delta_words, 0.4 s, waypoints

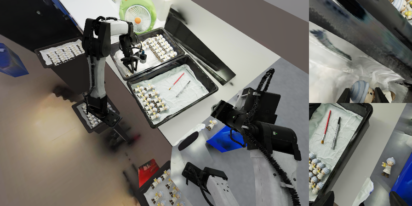R 272 495 206, 2 81 59, 86 29 -43, 70. L -128 655 554, 22 82 -54, -44 -41 -80, 31. Camera 721, 0 90 45, 100 0 0

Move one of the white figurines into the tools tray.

R right 0 tipaway 0 open 1 L up 5 near 1 tipaway 0 close 16
